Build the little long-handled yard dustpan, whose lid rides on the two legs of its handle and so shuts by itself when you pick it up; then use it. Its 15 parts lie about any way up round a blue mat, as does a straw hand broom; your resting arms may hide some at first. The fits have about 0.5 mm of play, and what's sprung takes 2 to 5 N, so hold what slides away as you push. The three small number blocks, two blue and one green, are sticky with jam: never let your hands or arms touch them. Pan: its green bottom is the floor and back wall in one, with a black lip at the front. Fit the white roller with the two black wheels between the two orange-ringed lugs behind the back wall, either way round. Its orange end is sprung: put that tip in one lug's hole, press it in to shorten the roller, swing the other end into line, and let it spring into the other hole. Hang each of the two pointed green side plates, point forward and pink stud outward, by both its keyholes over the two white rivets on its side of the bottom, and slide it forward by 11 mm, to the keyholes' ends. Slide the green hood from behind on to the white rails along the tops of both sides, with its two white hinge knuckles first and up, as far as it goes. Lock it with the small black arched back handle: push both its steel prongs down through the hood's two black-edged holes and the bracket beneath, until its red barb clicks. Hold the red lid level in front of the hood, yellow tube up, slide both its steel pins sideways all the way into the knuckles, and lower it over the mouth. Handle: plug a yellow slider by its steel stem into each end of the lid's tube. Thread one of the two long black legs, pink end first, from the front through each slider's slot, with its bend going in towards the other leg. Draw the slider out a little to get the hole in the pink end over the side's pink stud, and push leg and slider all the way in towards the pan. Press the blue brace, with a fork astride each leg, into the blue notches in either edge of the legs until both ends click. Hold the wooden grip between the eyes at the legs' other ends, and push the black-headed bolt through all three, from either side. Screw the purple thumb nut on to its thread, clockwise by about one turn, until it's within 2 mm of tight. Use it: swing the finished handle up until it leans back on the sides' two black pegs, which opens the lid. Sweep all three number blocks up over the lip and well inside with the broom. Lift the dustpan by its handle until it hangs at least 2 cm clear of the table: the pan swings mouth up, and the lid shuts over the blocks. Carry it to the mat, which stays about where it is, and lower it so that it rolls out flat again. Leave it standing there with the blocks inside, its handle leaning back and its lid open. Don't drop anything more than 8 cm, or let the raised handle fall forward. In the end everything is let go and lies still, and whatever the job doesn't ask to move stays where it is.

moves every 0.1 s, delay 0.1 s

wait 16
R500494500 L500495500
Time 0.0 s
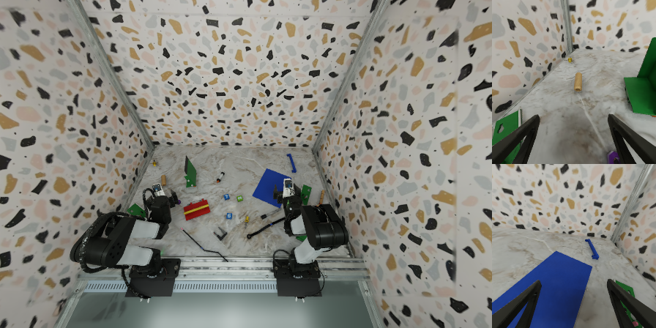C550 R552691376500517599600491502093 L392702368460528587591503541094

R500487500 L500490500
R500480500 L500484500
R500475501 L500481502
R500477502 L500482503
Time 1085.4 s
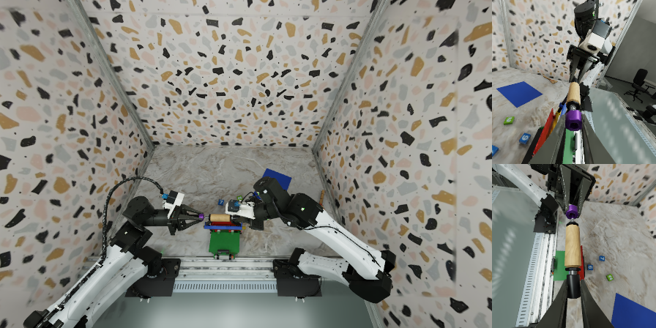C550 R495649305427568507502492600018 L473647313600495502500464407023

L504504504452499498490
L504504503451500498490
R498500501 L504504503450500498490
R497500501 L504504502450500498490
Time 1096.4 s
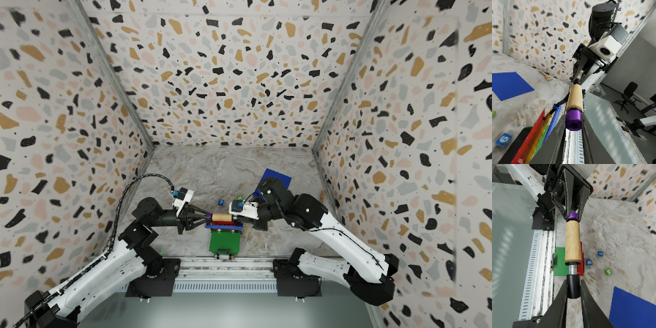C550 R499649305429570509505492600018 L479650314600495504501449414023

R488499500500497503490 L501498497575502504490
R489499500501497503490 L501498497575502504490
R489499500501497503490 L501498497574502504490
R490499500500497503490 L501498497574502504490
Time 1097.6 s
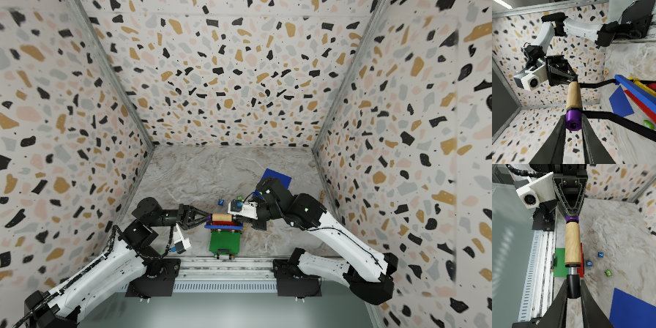C550 R498649305429570509504492600018 L479644312600502499498600507023

R491499500500498503490 L500499497507502501490
R491499500500498503490 L501499497503502501490
R492499500500498503490 L500499497
R492498500500498503490 L500499497
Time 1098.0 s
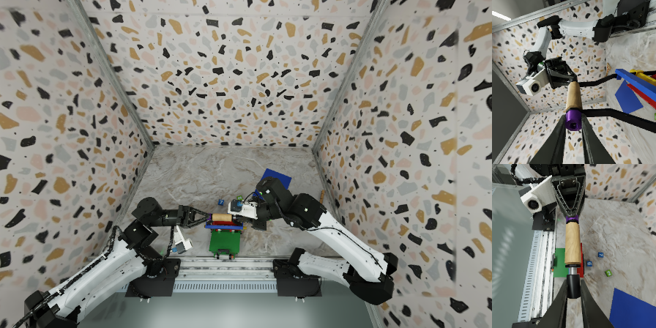C550 R498649305429570509504492600018 L479644312600502499498598518023

R492498500500498503490 L500499497
R492499500500498503490 L500499497
R492499500500498503490 L500499497
R492499500500498503490 L500499497
R491499500500498503490 L500499497
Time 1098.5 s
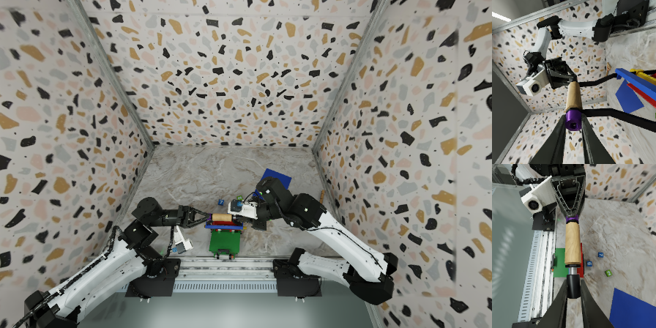C550 R498649305429570509504492600018 L479644312600502499498598518023

R492499500500498503490 L501499497
R492499500501498503490 L501499497
R492498500501498503490 L501499497
R495499500500499502490 L500500499
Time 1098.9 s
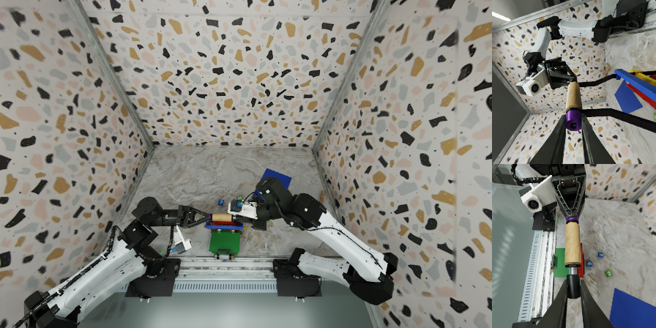C550 R498649305429570508504492600018 L479644312600503499497598517023

R498500500500500501490 L500500500500500500490
R499500500
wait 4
L500500500500500500522
L500500500500500500522
L500500500500500500519
R501501499
R502502499
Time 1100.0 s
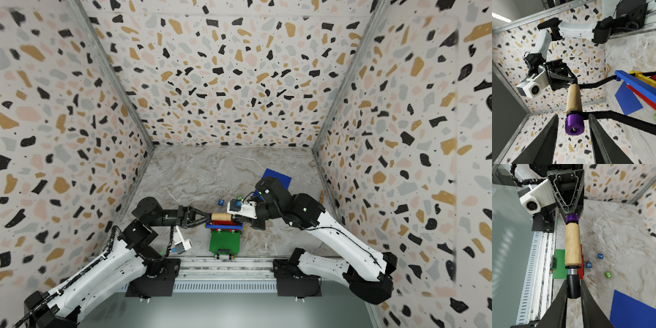C550 R497649306428569509504491600018 L479644312600503498498598518043

R502502499
R501502498
R501502498
R501502498
R502502499
R502502499
R502502499
R501502498
R501502498
R501502498
R502502499 L499499501477499499500
R501502498 L498498502454499498500
R501502498 L497498502435499497500
R502502499 L496497502424499496500
R502502499 L497497501420499496500
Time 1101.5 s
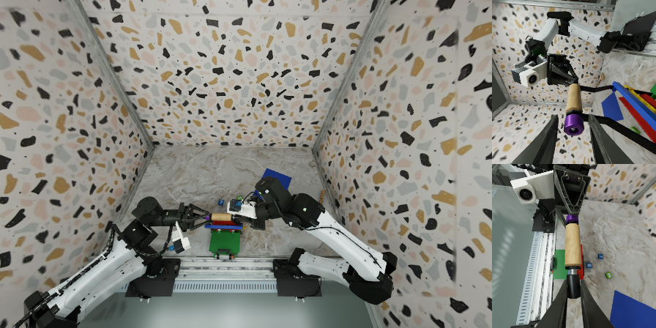C550 R497649306428569508503492600018 L479644313600501498498598479043

R502502499 L497497501418499495500
R503502498 L498497500418500495500
R504502498 L498497501417500495500
R504502498 L498497501418500495500
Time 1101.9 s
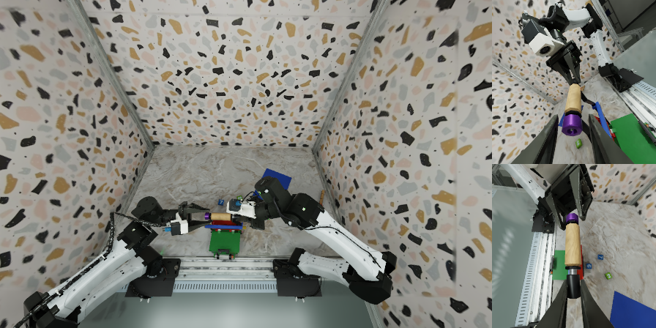C550 R496649306427568508503491600018 L479646315600498499500556417043

R504502498 L498497501418500495500
R504502497 L498497501418500495500
R504502497 L498497501419500495500
R504502497 L498497501419500495500
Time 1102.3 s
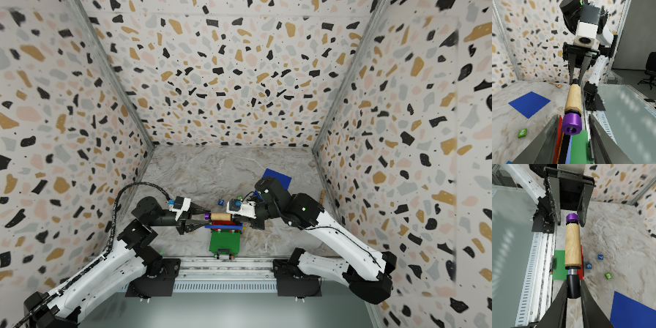C550 R496649306427568508503491600018 L479648315600496502501490401043

R504502498 L498497501419500495500
R504502498 L498498501419499495500
R504502498 L498498501419499495500
R504502498 L498498501442500496500
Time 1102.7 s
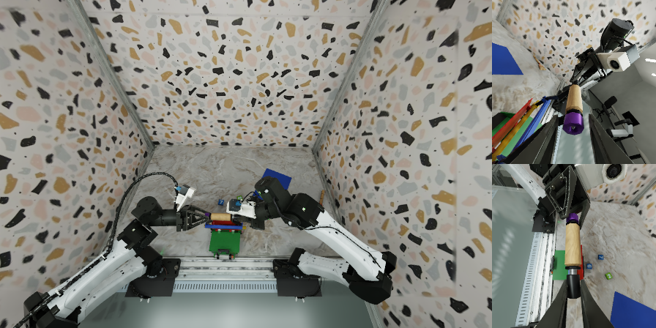C550 R496649306427568508503492600018 L479650313600496507501416445043

R504501499 L498498499464501497500
R504501500500501497490 L499498498482501498500
R504501500 L499498498492501499500
R504501500500501497490 L499498499496501499500
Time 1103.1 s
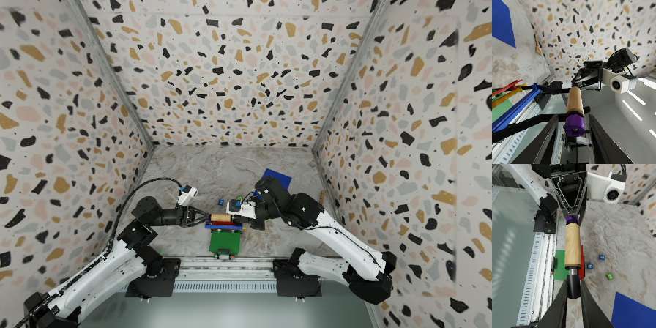C550 R496649305427568507502492600018 L479650312600498508499402480043

R504501500 L499498499
R505501500 L499498499
R505500500 L499498499
R504501501 L499498499
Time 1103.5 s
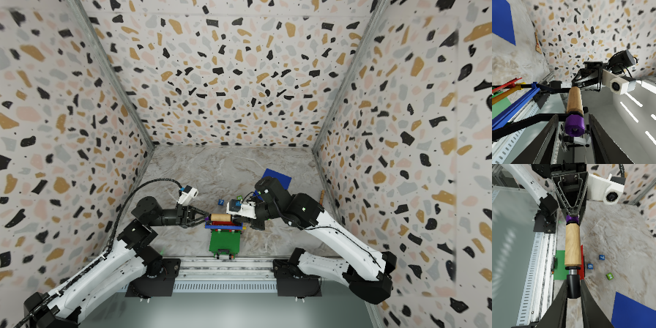C550 R496649305427568507502492600018 L479650312600498508499401484043

R504501501500502497490 L499498499
R505500500 L499498499
R505500500 L499498499
R505501500 L499498500
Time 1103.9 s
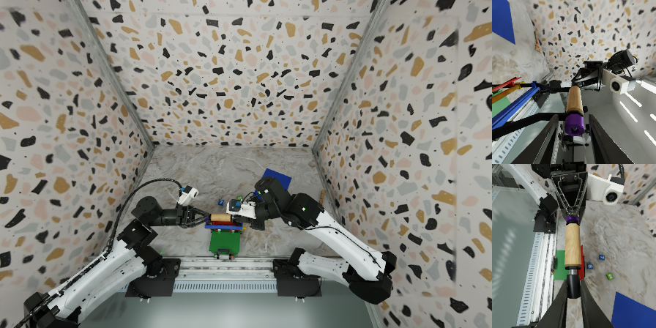C550 R496649305427568507503493600018 L478650312600498508499401485043

R504501500 L499498500
R504501500 L499498501502499500460
R505501500 L499498501502499500460
R505501500 L499498501502499500478
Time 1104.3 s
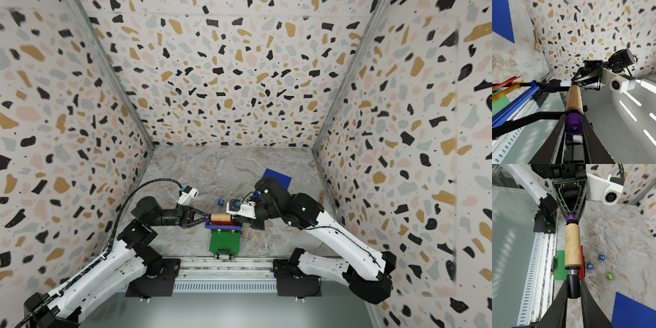C550 R496649305427568507503493600018 L478650311600498507499401485023

R505501500 L499498501502499500478
R505501500 L499498501502499500478
R505501500 L499498501
R505501500 L499498501
R505501500
R505501499
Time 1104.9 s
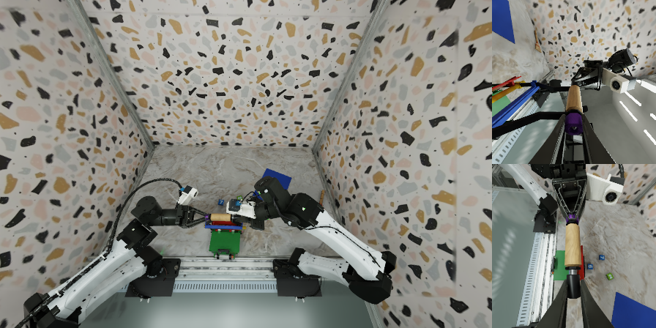C550 R496649305427568507503493600018 L478650311600498507499401485023

R504501499
R504501499 L500498500
R504501500 L500498500
R504501500 L500497500
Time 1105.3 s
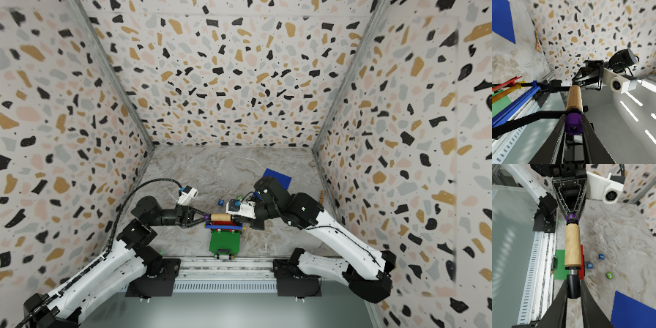C550 R496649305428569507503492600018 L478650311600499507500401484023

R504501500 L500497500
R504501499 L500497500
R504501499 L501498499521500500490
R504501499 L502498499542500502490
R504501499 L502498498558501502490
R504501499 L502497498566501503490
R504501499 L502497498570501503490
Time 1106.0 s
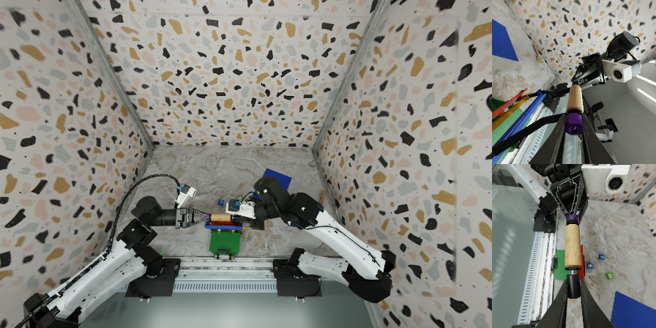C550 R496649305428569507503492600018 L478650312600498506500409458023

R504501499 L502496498572501503490
R504501499 L501496498573501502490
R504501499 L501496498573501502490
R504501499 L502497498573501502490
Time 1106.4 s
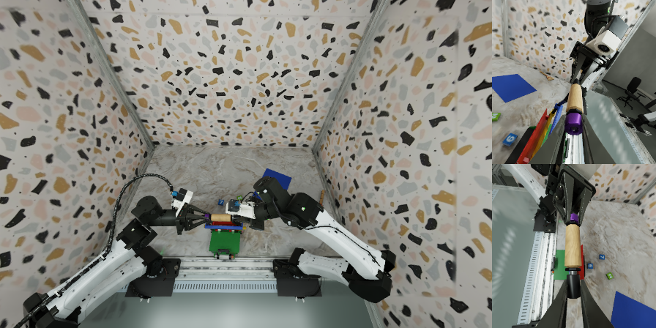C550 R496649305428569507502492600018 L478649314600497503501455411023

R504501499 L502497498574501502490
R504501499 L501497498574500502490
R504501499 L501497498574500502490
R503501499 L501497498574500502490
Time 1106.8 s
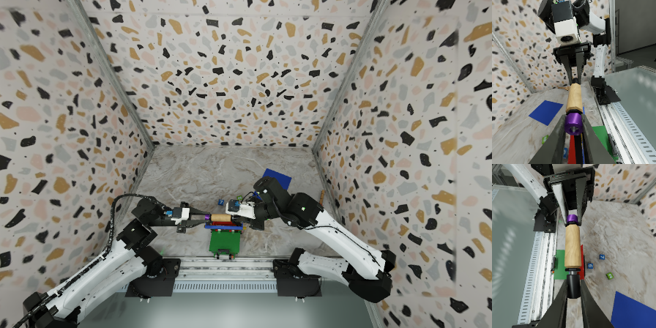C550 R496649305428569507502493600018 L479647314600498500500530405023

R503501500 L501498498574501502490
R503501500 L501498498573501502490
R502501500 L501498498573501502490
R502500500 L501498498574501502490
